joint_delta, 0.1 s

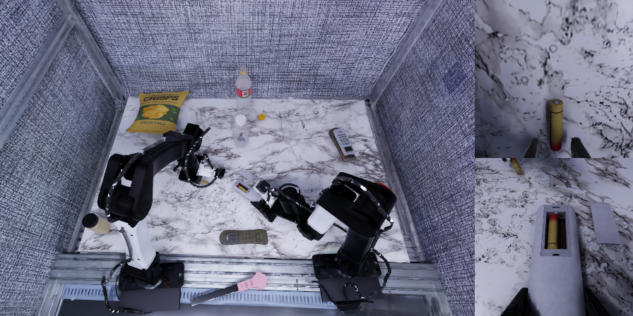R joints 44 104 13 60 -5 -2, 241 -50 14, 56 66 -51, 76 -65 0, 44. L joints -20 113 75 -51 4 86, 329 170 29, -2 -8 -100, -96 27 0, 24. Camera -100 20 882, 51 0 -86, -5 -100 -3

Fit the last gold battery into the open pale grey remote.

R500500500500500500476 L500500499500501500501
